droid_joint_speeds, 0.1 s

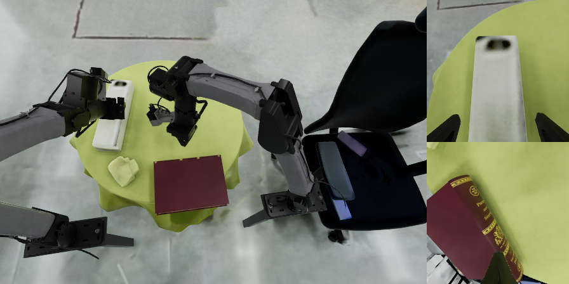R joints 50 127 115 -84 -17 -12, 217 -6 92, -31 10 -94, 82 -47 -32, 0. L joints -22 89 50 -8 -8 -9, 387 223 88, 67 -12 -73, -17 -98 0, 88. Camera -87 1 719, 42 -15 -90, -15 -98 9

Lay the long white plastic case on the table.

[0.00, 0.00, 0.00, 0.00, 0.00, 0.00, 1.00, 0.00, 0.12, -0.07, 0.17, 0.00, 0.00, 0.04]
